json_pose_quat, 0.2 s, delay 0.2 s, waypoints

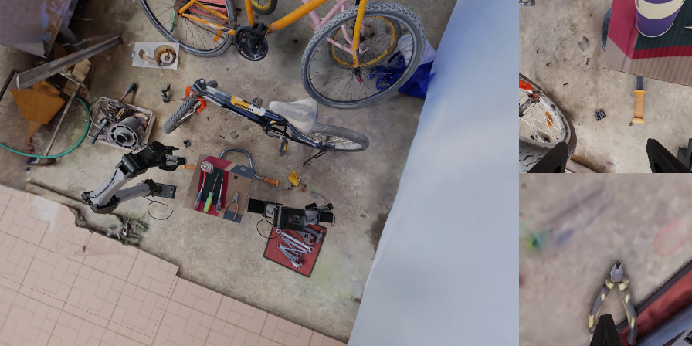R 30 -627 91, 9 -23 -97, -85 -53 5, 0. L 194 155 374, 32 -36 -88, -95 -13 -29, 72. Camera 99 -269 1445, 8 1 -100, 17 -99 1
{"right": {"position": [0.030, -0.627, 0.091], "rotation": [0.080, 0.869, -0.479, 0.098], "gripper": 0.000}, "left": {"position": [0.194, 0.155, 0.374], "rotation": [0.024, 0.710, -0.659, 0.246], "gripper": 0.072}}

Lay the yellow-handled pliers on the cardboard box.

{"right": {"position": [0.031, -0.614, 0.078], "rotation": [0.089, 0.822, -0.553, 0.103], "gripper": 0.034}, "left": {"rotation": [0.028, 0.711, -0.659, 0.245], "gripper": 0.073}}
